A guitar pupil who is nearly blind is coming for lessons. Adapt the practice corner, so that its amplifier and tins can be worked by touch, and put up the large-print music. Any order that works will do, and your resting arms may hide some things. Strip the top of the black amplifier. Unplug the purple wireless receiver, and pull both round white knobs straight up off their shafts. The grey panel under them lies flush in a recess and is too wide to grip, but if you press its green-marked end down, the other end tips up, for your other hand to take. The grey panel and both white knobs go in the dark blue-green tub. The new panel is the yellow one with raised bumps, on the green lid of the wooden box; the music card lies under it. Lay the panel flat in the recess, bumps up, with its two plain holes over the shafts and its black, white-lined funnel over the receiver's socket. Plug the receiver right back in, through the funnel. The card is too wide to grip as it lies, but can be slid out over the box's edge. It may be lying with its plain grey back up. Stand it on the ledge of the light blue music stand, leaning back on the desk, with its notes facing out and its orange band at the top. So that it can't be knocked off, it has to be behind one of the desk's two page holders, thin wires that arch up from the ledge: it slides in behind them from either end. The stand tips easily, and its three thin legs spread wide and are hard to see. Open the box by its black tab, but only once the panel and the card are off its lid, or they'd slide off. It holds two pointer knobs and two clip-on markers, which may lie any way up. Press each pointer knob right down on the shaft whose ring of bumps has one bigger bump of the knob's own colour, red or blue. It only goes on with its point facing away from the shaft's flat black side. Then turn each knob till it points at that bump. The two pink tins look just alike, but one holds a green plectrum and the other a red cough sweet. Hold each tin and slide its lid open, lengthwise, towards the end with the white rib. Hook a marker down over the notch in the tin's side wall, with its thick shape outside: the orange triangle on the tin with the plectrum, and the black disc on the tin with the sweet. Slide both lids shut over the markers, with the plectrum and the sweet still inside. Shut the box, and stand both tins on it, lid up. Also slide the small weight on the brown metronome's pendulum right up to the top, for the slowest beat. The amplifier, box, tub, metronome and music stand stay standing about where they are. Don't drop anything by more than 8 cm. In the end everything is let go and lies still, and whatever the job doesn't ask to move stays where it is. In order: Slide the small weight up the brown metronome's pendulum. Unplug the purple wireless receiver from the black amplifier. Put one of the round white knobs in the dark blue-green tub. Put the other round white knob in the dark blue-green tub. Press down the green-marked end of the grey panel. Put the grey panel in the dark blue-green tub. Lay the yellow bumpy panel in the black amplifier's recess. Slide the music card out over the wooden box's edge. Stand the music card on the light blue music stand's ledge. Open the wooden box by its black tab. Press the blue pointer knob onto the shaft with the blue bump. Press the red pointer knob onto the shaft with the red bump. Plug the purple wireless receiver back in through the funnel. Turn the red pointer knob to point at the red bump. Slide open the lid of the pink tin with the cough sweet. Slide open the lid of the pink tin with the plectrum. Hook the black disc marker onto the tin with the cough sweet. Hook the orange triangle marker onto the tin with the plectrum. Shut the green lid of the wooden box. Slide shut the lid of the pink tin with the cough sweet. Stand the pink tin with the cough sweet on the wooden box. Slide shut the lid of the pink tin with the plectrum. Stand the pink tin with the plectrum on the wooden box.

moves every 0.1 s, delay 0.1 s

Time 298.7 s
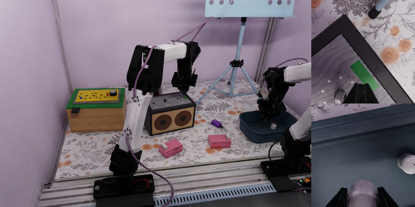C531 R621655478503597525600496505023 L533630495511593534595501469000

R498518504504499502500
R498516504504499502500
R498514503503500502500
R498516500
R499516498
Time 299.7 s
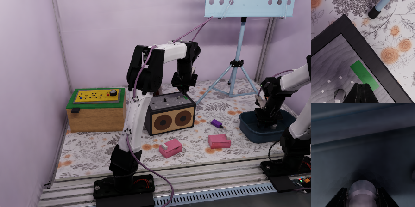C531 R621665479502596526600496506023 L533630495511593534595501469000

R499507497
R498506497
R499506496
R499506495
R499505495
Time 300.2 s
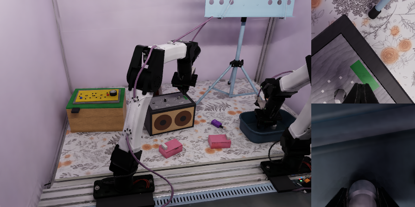C531 R621666479502596527600497506023 L533630495511593534595501469000

R499502498
hold
hold
hold
hold
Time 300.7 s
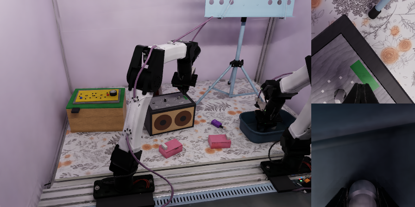C531 R621668478501596527600498506023 L533630495511593534595501469000

hold
R500499500500500500517
R500499500500500500517
R500499500500500500513
hold
hold
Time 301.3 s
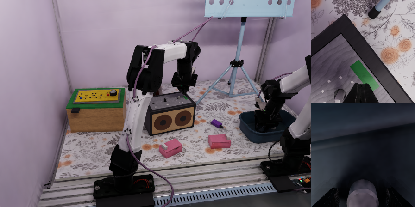C531 R621668478501596527600498506040 L533630495511593534595501469000

hold
R500478500
R500457500
R495440500501497499500
R490433501503495497500
R479456492501489493500
R469478484500484489500
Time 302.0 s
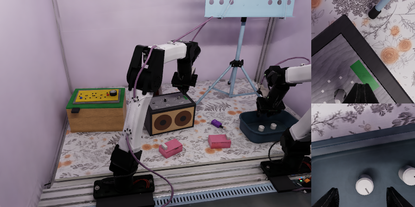C531 R619649481500594535600498508040 L533630495511593534595501469000

R464492484501481486500
R466494489505482484500
R468493494509484484481
R469493497511485484481
R469492499513485485488
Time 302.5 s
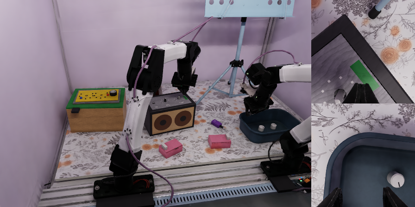C531 R603645476501592539592484536028 L533630495511593534595501469000

R468491501514486485500
R465491503516486485500
R463491504516485485500
R460487507518485487500
R458482509520485489500
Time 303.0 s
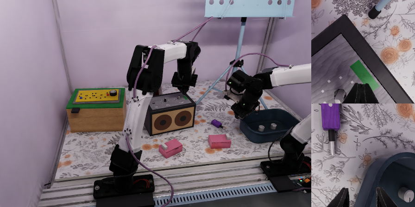C531 R588645471504586550574464556022 L533630495511593534595501469000

R454479510521485490500
R451478509522484490500
R465481510517489492500
R464481509518489493500
R462480508518488493500
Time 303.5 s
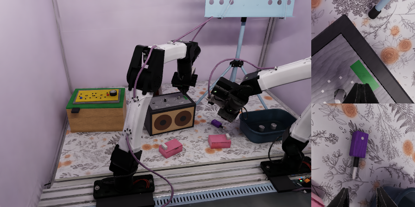C531 R573643471501577564557447563022 L533630495511593534595501469000

R465481506516489494500
R460481505517488493500
R458480505519487493500
R461481505517489494500
R457482503518488494500
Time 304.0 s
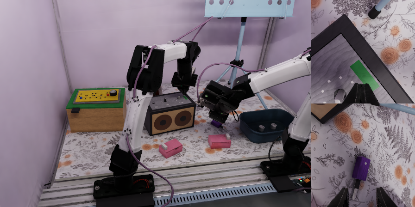C531 R561641470496568573541435563022 L533630495511593534595501469000

R455479503519488495500
R458480503518489496500
R454479501518488496500
R453478501519488496500
R453478501518489496500
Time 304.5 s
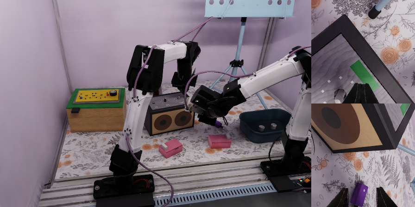C531 R548639469487558580526424559022 L533630495511593534595501469000

R450478499519489497500
R450478499519489497500
R450477498519490498500
R448477497519490498500
R446476497519490499500
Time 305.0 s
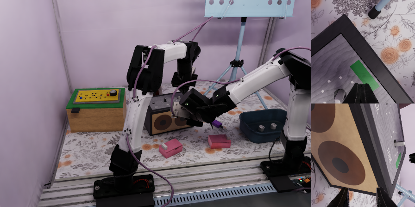C531 R532637468477546586512414550022 L533630495511593534595501469000

R447476496518490500500
R459478496515493501500
R464479496514494501500
R468479496512496502500
R469481496511497502500
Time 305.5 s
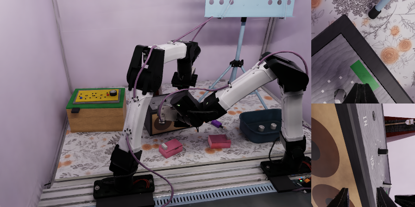C531 R517634467467535588503407538022 L533630495511593534595501469000

R472483495510497502500
R476485494509498502500
R480486495508498503500
R482487495507499503500
R483487495506499503500
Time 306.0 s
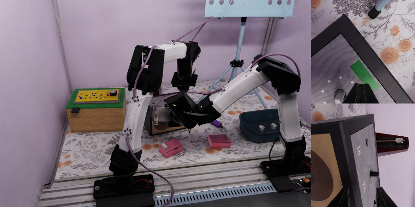C531 R510632467462529588500405531022 L533630495511593534595501469000

R482488495506499503500
R482488494505499503500
R486490494505500503500
R489490494504500503500
R491491494503501503500
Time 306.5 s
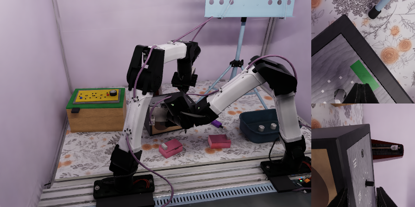C531 R507631467460526588499404528022 L533630495511593534595501469000

R492492495503501503500
R493492495502501503500
R493493495502501503500
R494494495502501503500
R497496497
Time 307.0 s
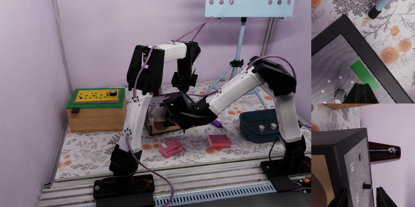C531 R505630466460524588500403526022 L533630495511593534595501469000

R499498500
hold
hold
hold
hold
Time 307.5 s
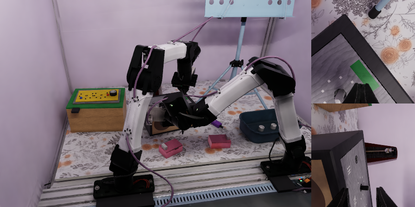C531 R504629465460522589502403525022 L532630495511593534595501469000

hold
L499506501
L499511502
L499511503
L502508506
L504505508503500497500
L504504508503500497500
L504505507503500498500
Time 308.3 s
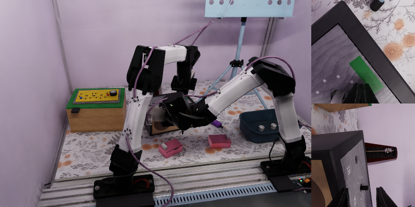C531 R504629465460522589502403525022 L532634494509594532595501469000

L503505507503500498500
L502506506503500498500
L502508505
L502510505
L501510504
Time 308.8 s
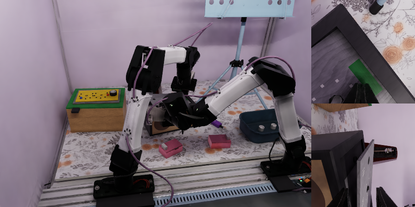C531 R504629465460522589502403525022 L532635495511593534595501469000

L501510504
L500510503
L500510502
L500510502
L500510502
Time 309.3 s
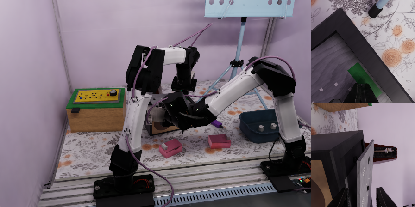C531 R504629465460522589502403525022 L533635495512593536595500469000

L499510501
L499510501
L499510500
L498510499
L498509499
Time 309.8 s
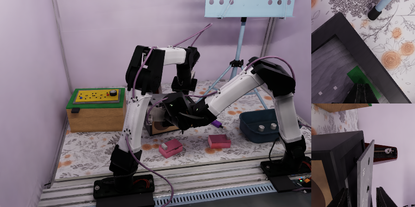C531 R504629465460522589502403525022 L533635496512592537595500469000

R500500503 L498509499
R499500505 L498509499497500502500
R498500506 L498509499497500502500
R498500508 L498509499497500502500
R498500510 L498509499497500502500
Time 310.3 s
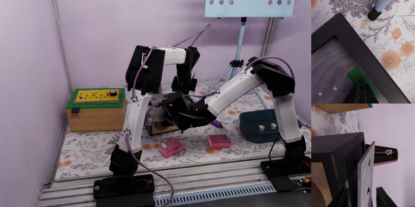C531 R504629466459522589502403525022 L533635496512592537595500469000

R498499510 L498509499498500502500
R497499510 L498509499
R497498510 L498509499
R497498509 L498509499
R498498507 L498509499
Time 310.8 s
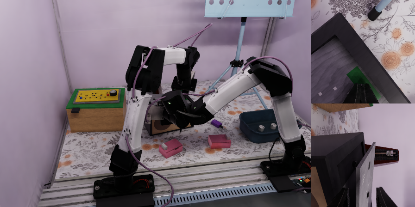C531 R503629469460523589501403525022 L533635496512592537595500469000

R499497504 L498509499
R499500502 L499509499
R499503502 L498509499
R499503502 L498509499
R500505502 L498509499
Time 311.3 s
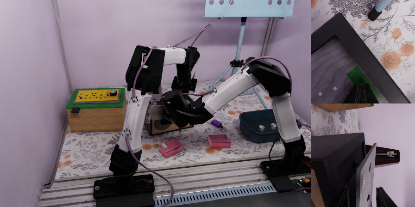C531 R502630470460523589501403525022 L533635496512592537595500469000

R500506502 L498509499
R501505502 L498509499
R502505502 L498509499497500501500
R502503502 L498509499
R502502505 L498509499
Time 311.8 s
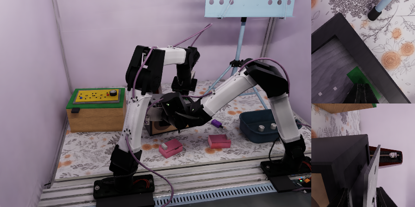C531 R502632470460523589501403525022 L533635496512592537595500469000

R501502508 L498509499
R500502509 L498509499
R499501510 L498509499
R497498509 L498509499
R496497508 L498509499
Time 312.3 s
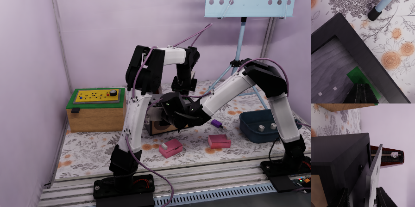C531 R502633472460523589501403525022 L533635496512592537595500469000

R496497509 L498509499
R496496510 L498509499
R497496509 L498509499
R497495509 L498509499
R496495509 L498509499
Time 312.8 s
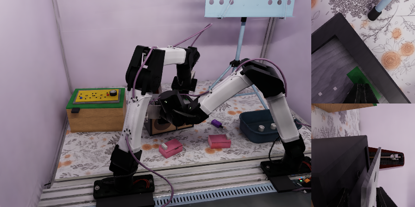C531 R500632475460523589501403526022 L533635496512592537595500469000

R496495508 L498509499
R497497506 L498509499
R500499504 L498509499
R500500502 L498509499
L498509499
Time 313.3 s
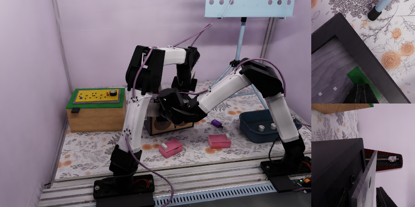C531 R499631477460523589502403525022 L533635496512592537595500469000

R501499502 L498509499
R501499502 L498509499
L498509499
L498509499
L498509499
R500498500503499502479 L498509499
R500497500507499503479 L498509499
R500496500510499504490 L498509498497500502500
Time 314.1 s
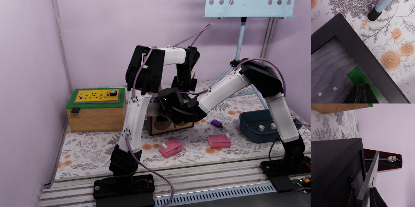C531 R499630478460521589503403524007 L533634497513592538595500469000

R501502498510499503500 L497517496495500503500
R501505497511499501500 L497517495495500503500
R501502498512499502500 L497516495495500503500
R501500498509499501497 L499500496495500503500
R502498498506498500497 L501484497496500503500
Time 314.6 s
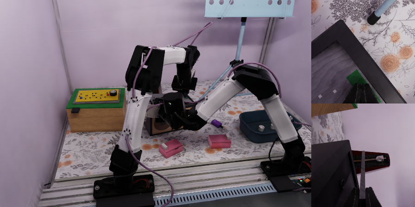C531 R499630478460507591510401512004 L533634497513591538595499469000

R502497498504498499497 L503474498496500503500
R501492498503498499497 L504460498499500501500
R501487499 L504446498
R501484499 L504438499504500497500
R501480499 L504438499506500496500
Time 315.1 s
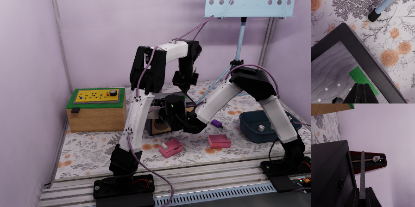C531 R499630478460504591510401509004 L534627498510594533595501469000

R501477499 L503447497505500496500
R501475499 L502455495504500497500
R501472499 L503461497504500497500
R501470499 L503465497504500497500
R501468499 L503468497505500497500
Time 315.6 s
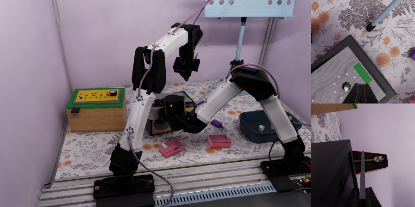C531 R499631478459506591507401510004 L534613498512592537595500469000

R501467499502499503497 L503472497505500497500
R501467499501499503497 L503476497505500497500
R501470500501500503497 L504478498505500497500
R501471500 L505479499505500497500
R501470500 L506479500505500496500
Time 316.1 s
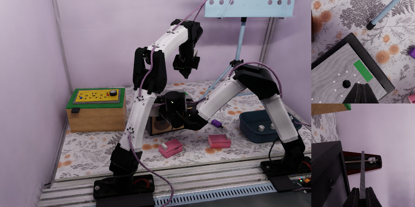C531 R499626477459505591507401509004 L533611497512593536595500469000

R501470499 L506479501506500496500
R502472499 L506480501505500496500
R502474499501500503497 L505481500505500497500
R502477499 L504484500504500497500
R502479499 L501493499
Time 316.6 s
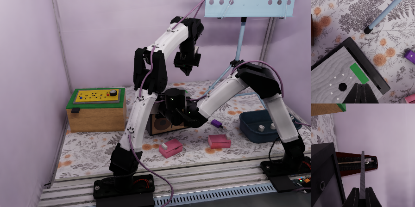C531 R498624478459505591507401509004 L535607498514591539595499468000

R502479499 L499498499
R502479499501500503497 L499498499
R502480499501500503497 L499498499
R501485500 L498498499
R500494500 L498498500
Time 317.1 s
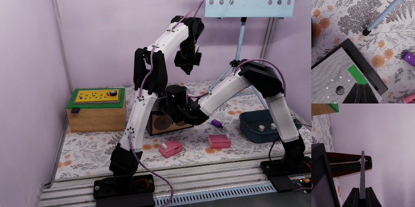C531 R499619477459503591509401508004 L535606498515591540595499468000

R500503500 L499498499
R500507500 L499498499
R500506500 L499498499
R500506500 L499498499
R500505500 L499498500
R500505500
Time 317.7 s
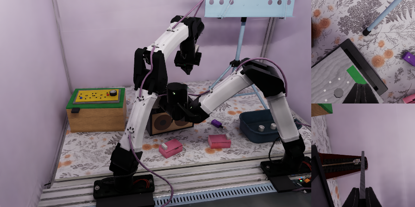C531 R499617477459502591510401507004 L535606498515590540595499468000

R500505500
R500505500
R500505500
R500505500
R500505500
R500505500
R500504500
R500504500
R500504500
R500504500
